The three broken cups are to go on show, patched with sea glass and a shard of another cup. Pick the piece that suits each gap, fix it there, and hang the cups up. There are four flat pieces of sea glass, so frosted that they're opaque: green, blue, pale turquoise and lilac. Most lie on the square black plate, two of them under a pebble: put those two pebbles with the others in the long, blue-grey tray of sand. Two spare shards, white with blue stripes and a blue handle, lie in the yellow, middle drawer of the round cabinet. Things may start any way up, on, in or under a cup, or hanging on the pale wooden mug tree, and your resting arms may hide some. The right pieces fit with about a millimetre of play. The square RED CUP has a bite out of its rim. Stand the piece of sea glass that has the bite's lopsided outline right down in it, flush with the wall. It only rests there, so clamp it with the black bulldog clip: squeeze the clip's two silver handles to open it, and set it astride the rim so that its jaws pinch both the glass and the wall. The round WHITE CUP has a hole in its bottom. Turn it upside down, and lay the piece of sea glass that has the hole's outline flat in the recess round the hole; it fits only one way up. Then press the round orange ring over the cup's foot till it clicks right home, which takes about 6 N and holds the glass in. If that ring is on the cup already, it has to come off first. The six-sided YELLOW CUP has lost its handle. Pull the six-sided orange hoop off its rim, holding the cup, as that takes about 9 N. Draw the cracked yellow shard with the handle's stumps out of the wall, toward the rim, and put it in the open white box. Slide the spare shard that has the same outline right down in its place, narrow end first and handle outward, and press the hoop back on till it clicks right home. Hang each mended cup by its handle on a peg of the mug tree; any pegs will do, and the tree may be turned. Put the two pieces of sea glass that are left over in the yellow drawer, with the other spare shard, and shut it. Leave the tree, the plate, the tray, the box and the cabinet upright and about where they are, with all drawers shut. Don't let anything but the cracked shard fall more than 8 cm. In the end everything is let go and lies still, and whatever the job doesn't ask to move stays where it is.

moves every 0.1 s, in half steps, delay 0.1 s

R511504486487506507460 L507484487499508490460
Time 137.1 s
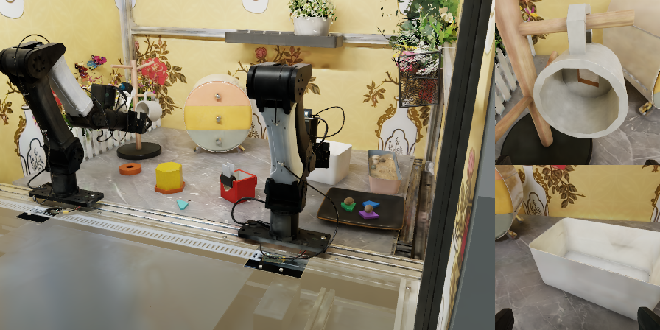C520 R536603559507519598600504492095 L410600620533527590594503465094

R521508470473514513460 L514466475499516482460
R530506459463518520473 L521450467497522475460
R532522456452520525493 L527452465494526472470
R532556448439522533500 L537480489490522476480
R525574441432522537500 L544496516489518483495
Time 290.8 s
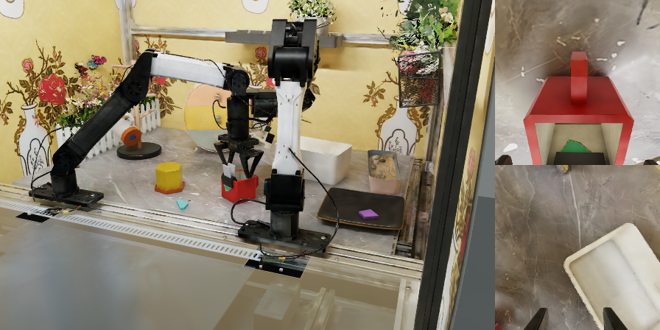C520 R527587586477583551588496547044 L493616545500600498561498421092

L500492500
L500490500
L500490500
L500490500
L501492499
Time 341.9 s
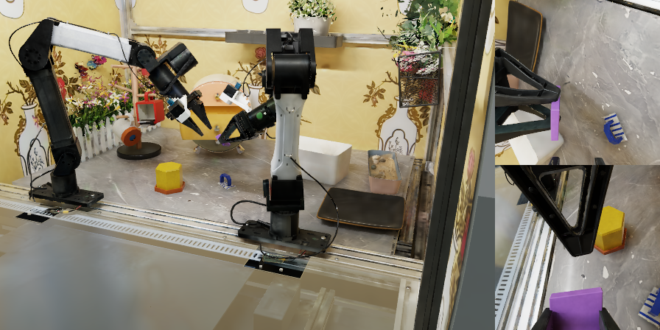C520 R482592542415553507524526594035 L471587547563575480423564497023

R483482517507496507500 L500468503504506484500
R489484517506498506490 L501472504504504487500
R492484514504500504504 L503474506506504489500
R494484514504500504500 L504476507504502490500
R494486511504498504500 L504476507504502490500
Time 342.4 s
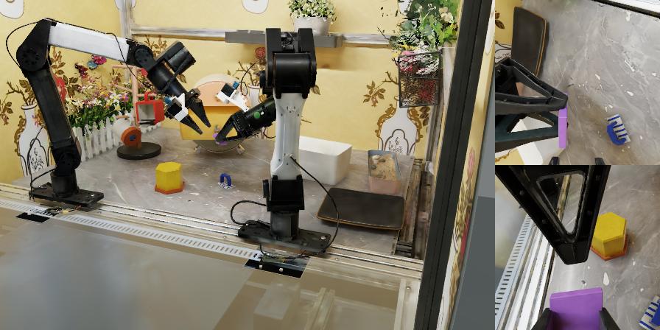C520 R480591543415552507523525594035 L471586547564574479424565498023

R494486511504498504500 L504476507504502490500
R496488510504498504500 L503476506504502490500
R497494506 L504480504503502492500
R499498501 L504488501
R499500501 L504494501
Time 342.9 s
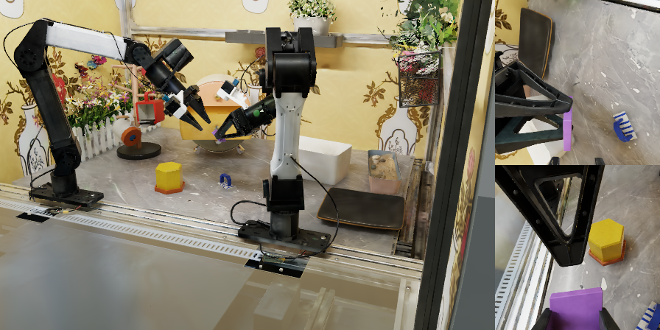C520 R480589544414550507522524595035 L471584547567571480427568500023

hold
hold
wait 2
L508498500497498497500
L516498496494496494500
L523506494496496496500
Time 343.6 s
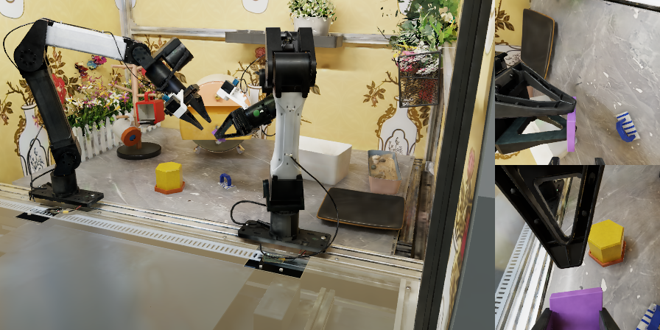C520 R479589544413550507522524595035 L472583547568570479428570500023

L525516491496498499500
L523528491
L520532489496498504500
L516530487496498504500
L513530490496498504500
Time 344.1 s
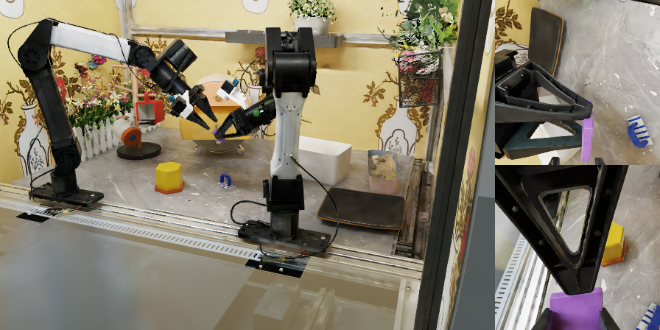C520 R479589544413550507522524595035 L476583547571568479431572499023

L511534492497498506500
L511538492496496507500
L507536490497498508500
L503534492497496508500
L499530493499496507500
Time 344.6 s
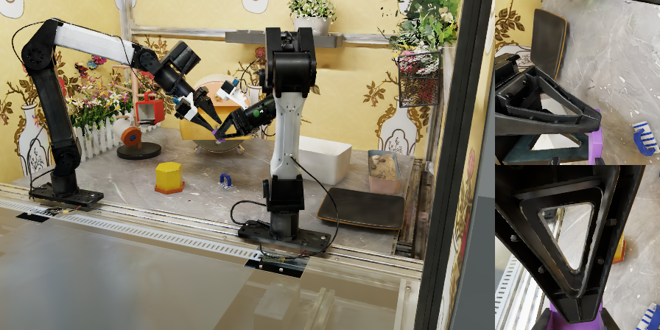C520 R479590544414550507522524595035 L479584547571567479431573499024

L499530493499496507500
L499530493499498507500
L499530493499498507500
R500496500 L499528493499498507500
R499494501 L497524494499498507500
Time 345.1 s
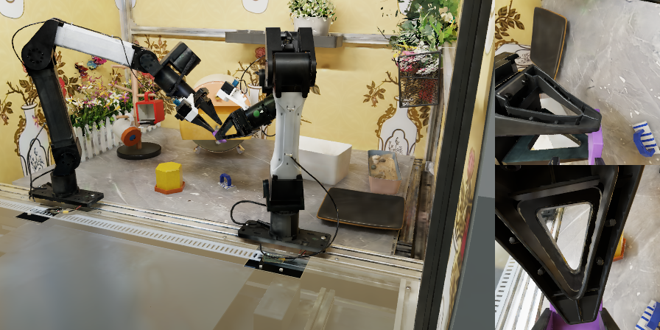C520 R480591544415551507523525594035 L479585547572567480431573498024

R499492501 L496522496497500508500
R497488503504500504500 L494518497499500507500
R496488501506500506500 L494518497499502507500
R496488501506500506500 L493518496499502507476
R496488501506498506500 L493516496499502507476
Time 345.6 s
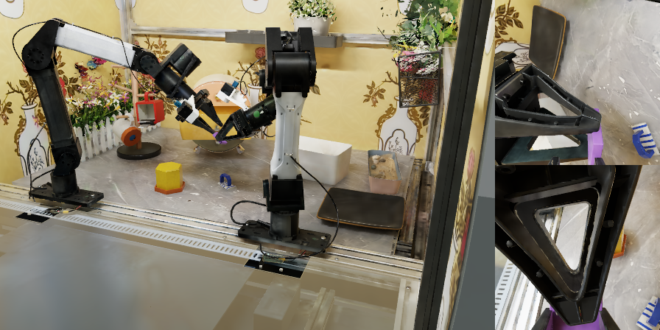C520 R480591544415552507523525594035 L478587547570569481430571497009

R493488501506498506500 L500508494497502503491
R492488500506498506500 L504502496
R492488500504498504500 L504502496
R492488500504498504500 L503502494
R493488499504498504500 L503502494
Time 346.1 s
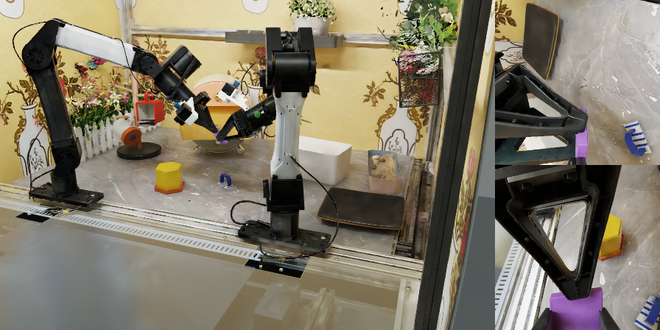C520 R480591545415552508523525594035 L478587547570569481429571497006

R493488499504498504500 L503502494
R493488499504498504500 L503502494
R493488499504498504500 L503502494
R493488499504498504500 L503502494
R493488499504498504500 L503502494
R493488499504498504500 L503502494
R493488499504498504500 L503502494
R493488499504498504500 L497496497
R493488499504498504500 L490490499
R493488499504498504500 L483482500497504500536
R493488499504498504500 L476476501497504500536
R496490499 L476482501499504501523
R507510499494502494500 L482482501
R513526499490504490500 L486476503
R513526499489504489500 L489474503
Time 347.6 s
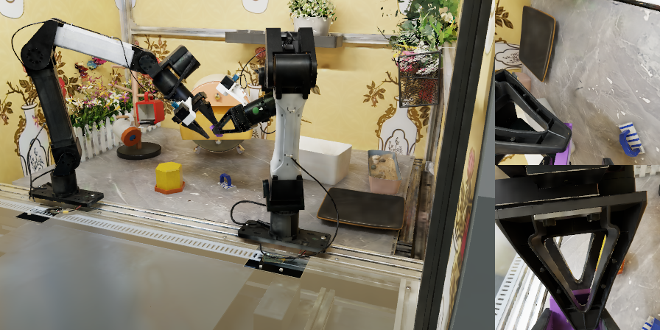C520 R478586545411545508519520596035 L476588546568571479427569497035

R511526500492504489500 L490474504
R511524500492504489500 L490472504
R508518500494502492500 L493474504
R506512500497502494500 L497482503
R504504501 L501488501
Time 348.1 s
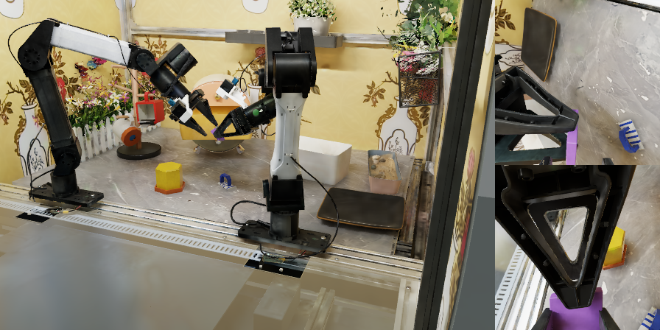C520 R479589544413549507521524595035 L475586546569570479428570498035

L504492501
L504494501
hold
hold
hold
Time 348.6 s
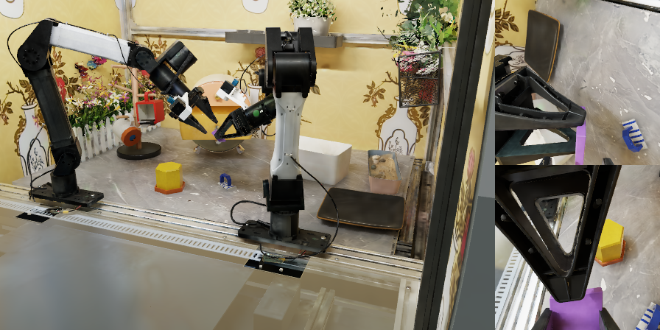C520 R479590544414550507522524595035 L475585546569569478429570498035

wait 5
L506506500
L510512499
L514516497500500503500
L516520496
L514518497
L514512497501500501500
L516512496
L516512496
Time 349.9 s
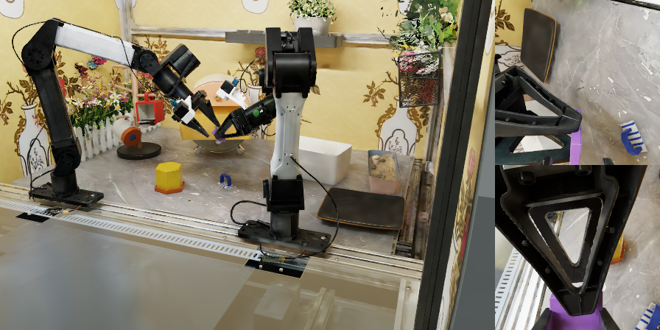C520 R479589544414550507522523595035 L477588547568570478428569498035

L513510496
L510506496
L507502496
L507504496
L507504496
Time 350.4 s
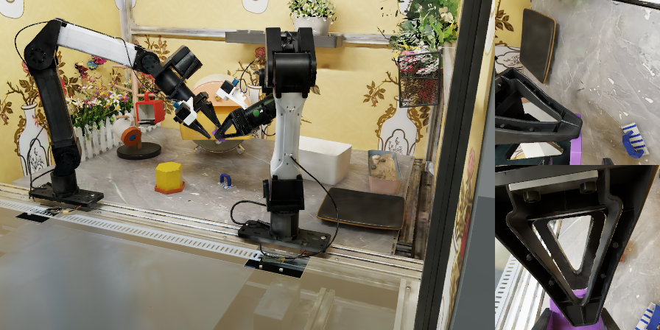C520 R479589544414550507522523595035 L477588546568570478428569498035

L506504497
L504504499
L503504500
L501502501500500500464
L500502500500500500464
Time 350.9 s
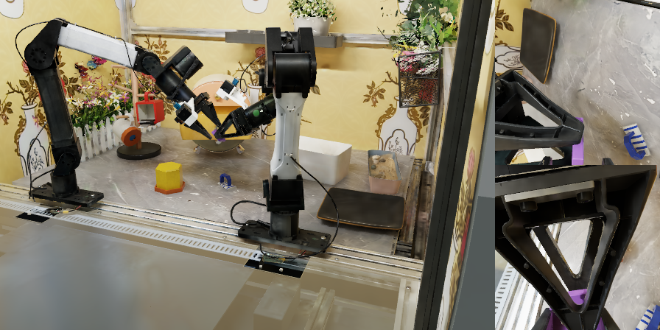C520 R479589544414550507522523595035 L478588546568570478428569499010

L500502500500502500486
R500500500500500500490 L500502500499500501494
L500502500499500501494
R500500500500500500504 L500502500499500501494
hold
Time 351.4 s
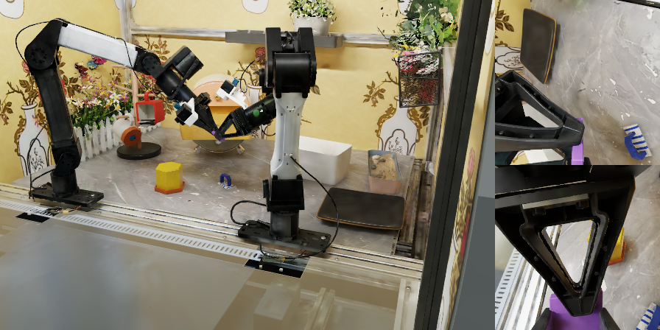C520 R479589544414550507522524595035 L478588546568570478428569499006

R500500500500500500490
hold
R499500499500500500504
R497500500500500500514
R497500500500500500513
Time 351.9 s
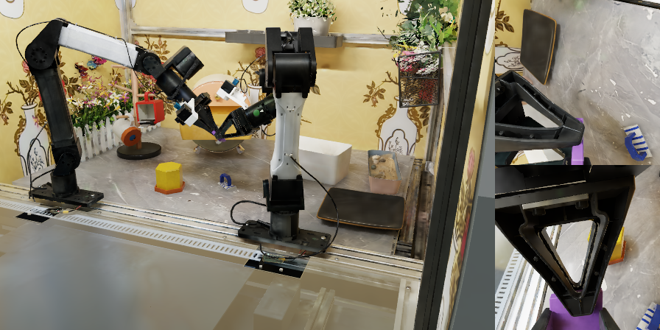C520 R479589544414550507522524595043 L479589546568570478428569499006

R499500501500500500509
R500502500 L497496500
L497494500
L497494500
L499494499
L499494499
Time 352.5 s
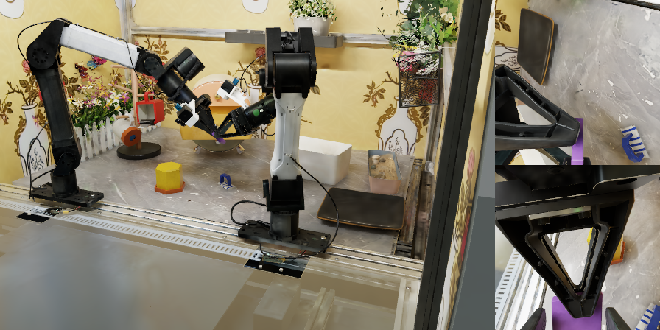C520 R479589544414550508522524595047 L478590546567571478427568498006

R516494499 L499494499
R531486497 L499494499
R542478494 L499494499
R545478489 L500494500
R528492483494494500500 L489488523500486503494
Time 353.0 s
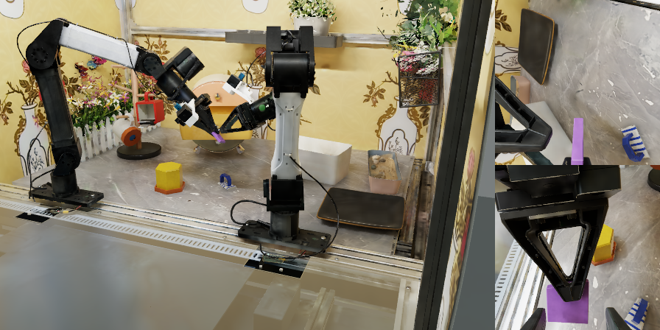C520 R486584546414550512524520595047 L478589546567571478427569498006

R511502480493492501500 L479480547499470507494
R500508480493494501500 L470472566496458510494
R500508486493496501500 L466470579494448514495
R500514514497512500460 L465478581493446516495
R497520537503528500460 L462486578492446520495
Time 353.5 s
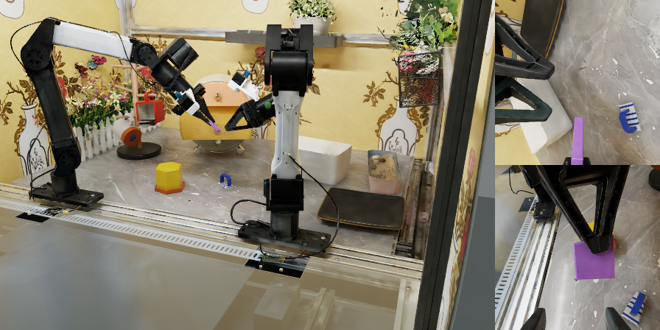C520 R487584545414550510523520595027 L474582556568572492428567482005

R496526558506540500481 L459488578492444520495
R497522574511548497500 L458486576492444520494
R501520589514552497500 L458488576492444520494
R504520598516556496500 L456490578490444521494
R507518603517560494500 L462500581490444521494
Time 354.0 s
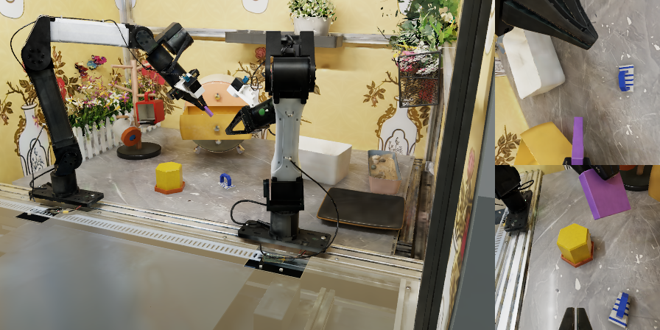C520 R485590553419549531545519588005 L468575570563577510433560457006

R507512606520562494500 L466510582489444523494
R511508607523564494500 L472522585487444524494
R514506607524564496500 L473524586487442524494
R517506607525566497500 L476524589489442523494
R518510606523566497500 L475522588490444521494
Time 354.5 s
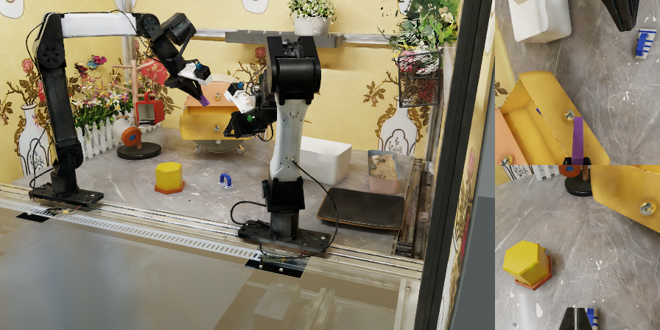C520 R483595568434549556569511572005 L464573586549583525446552433006

R520508605524568499500 L475522588490444521494
R523502605527568499500 L475522588490444521494
R526500602527568499500 L475526585490444521494
R527500598527568499500 L473530583489442523494
R528494596528568500500 L473542575489442523494
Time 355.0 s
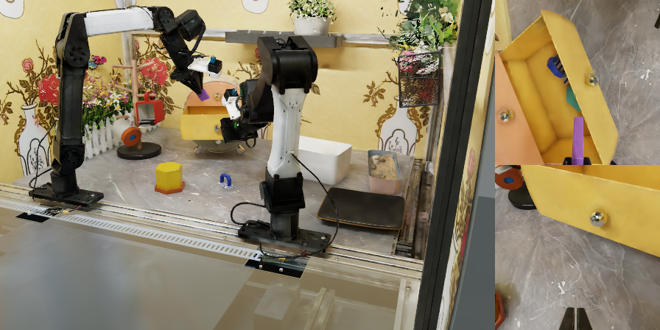C520 R482603582456548576588504548005 L462572603533588534467545417006

R526482599531568500500 L475552571490442524494
R527464581531554503500 L475570562490442524494
R527454555528540503500 L476580561490442524494
R527454533524528504500 L477590559490442524494
R521462524518520504500 L477592559492444523494
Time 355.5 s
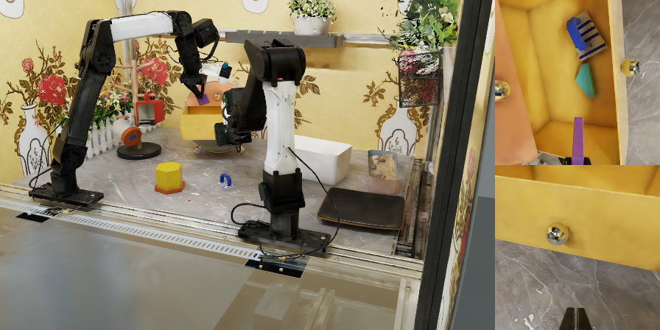C520 R484605592477543587596498527005 L461581615513592536492538408006

R516468521516516504500 L479574544494456517494
R513470518516514504500 L477570534497468514494
R510474516514510503500 L479560530497478511494
R506482511510506501500 L483562528499484510494
R503492506 L486572528497486511494
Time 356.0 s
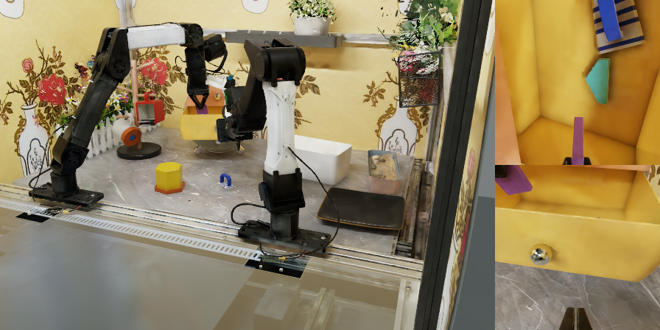C520 R486601595482537591598498521005 L460589621503593536507535407006

L489572525497488511494
L492558520499490510494
R499504499 L490554518499492510494
R497504497 L487552516499494510494
R497504497 L486556517499494510494
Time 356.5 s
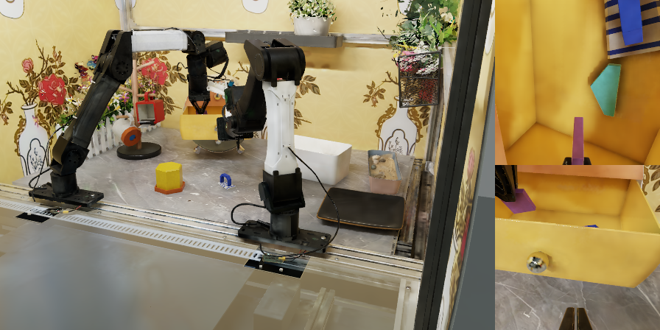C520 R486600595482535592598498520005 L460594623501594535510535407006

R499504499 L484558516497496511494
R499504499 L487554516499496510494
R499504499 L490552516499496510494
R499504499 L490548513499496510494
L489544511499498510494
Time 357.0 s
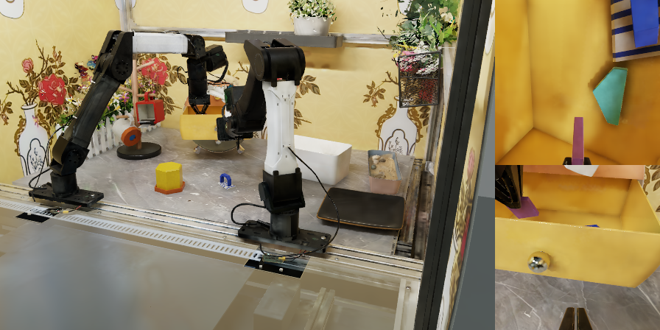C520 R486600595482535592598498520005 L460597625501593536511535407006

R499504499 L486542508497498511514
L484540507497496511509
L484538507497498511507
L484538507497498511500
L486536506497498511500
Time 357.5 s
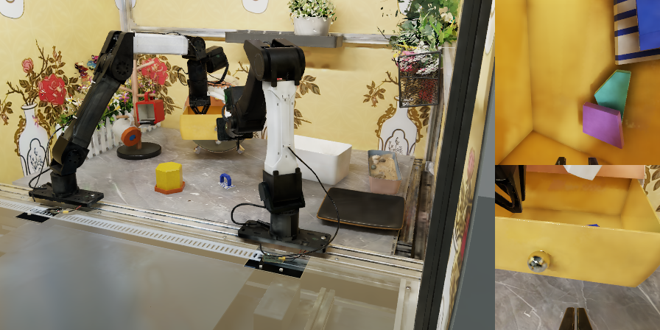C520 R486600595482536592598498520005 L459599625499594535511535407015

L492524503499498507500
L496510501
hold
L501494501
L501494499
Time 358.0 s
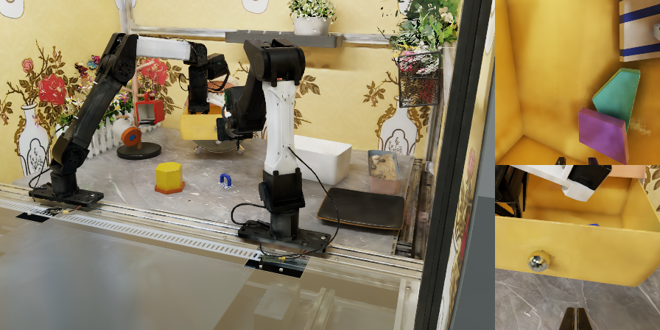C520 R486600595482536592598498520005 L458603626496594535510535407015

L501496499
L501496499
L501496499
L501496499
L501496499
L500496500
L501496499
L501496499
L501496499
L500496500
L500496500
L501496499
hold
hold
L500496500
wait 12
L501482493
L503466486
L503454483
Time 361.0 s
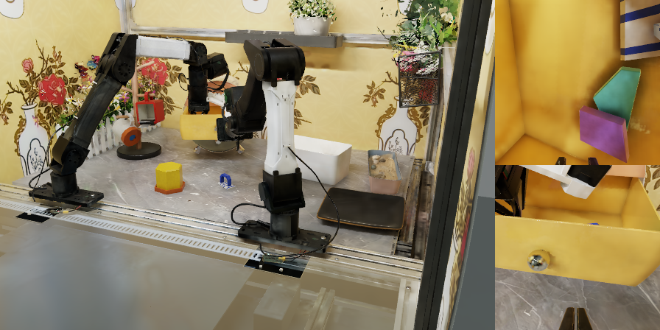C520 R486601595482536592598498520005 L458601625496594535511535407015

L501452482
L500460477
L500476480
L501482482
L501486484
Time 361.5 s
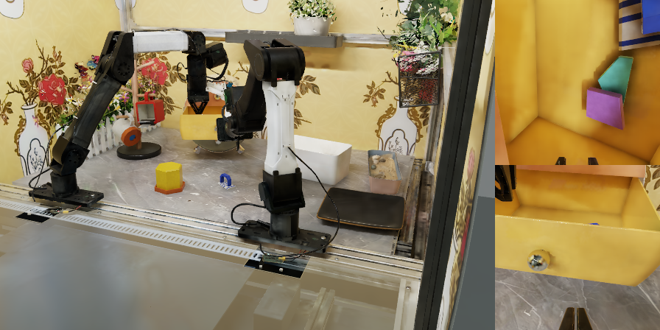C520 R486601595482536592598498520005 L458594624497594535512535407015

L503484486
L503484486
L503486486
L503488486
L503494489
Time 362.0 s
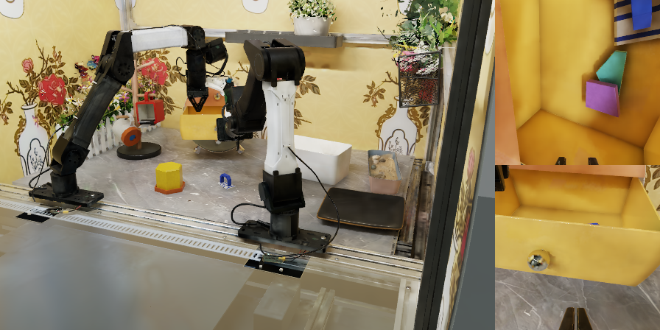C520 R486601595482536592598498520005 L458590622497594535512535407015

L503500492
L503504494
L504506496
L504504496
L504504496
